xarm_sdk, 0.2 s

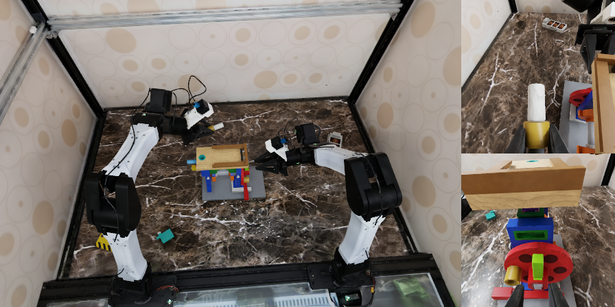R 352 -84 125, -1 97 -26, 100 -1 -6, 22. L 443 80 219, 23 -83 -51, -97 -22 -8, 21. Camera -113 46 927, 54 -4 -84, -7 -100 0
right.set_servo_cartesian([352.1, -83.7, 125.4, -167.8, -74.8, 77.9])
right.set_gripper_position(195)
left.set_servo_cartesian([442.6, 79.7, 219.4, -171.0, -58.7, -84.8])
left.set_gripper_position(191)

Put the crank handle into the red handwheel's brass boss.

right.set_servo_cartesian([331.4, -86.5, 141.3, -213.6, -73.2, 123.5])
left.set_servo_cartesian([400.0, 47.6, 306.5, -166.0, -66.3, -93.8])
left.set_gripper_position(0)
